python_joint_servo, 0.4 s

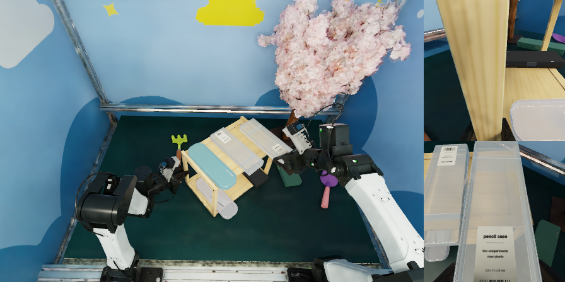R joints 12 70 70 -45 -22 -18, 323 -189 276, 60 47 -64, 61 -79 -1, 71. L joints -4 104 24 67 45 8, 363 155 105, 63 -76 -16, -77 -64 1, 18. Camera -129 56 877, 64 -1 -77, 1 -100 1
right.servo_j([0.218, 1.218, 1.226, -0.777, -0.387, -0.320])
right.gripper.move(0.071)
left.servo_j([-0.077, 1.820, 0.421, 1.174, 0.782, 0.135])
left.gripper.move(0.018)

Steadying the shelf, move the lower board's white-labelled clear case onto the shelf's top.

right.servo_j([0.241, 1.360, 1.312, -0.717, -0.428, -0.355])
right.gripper.move(0.057)
left.gripper.move(0.000)
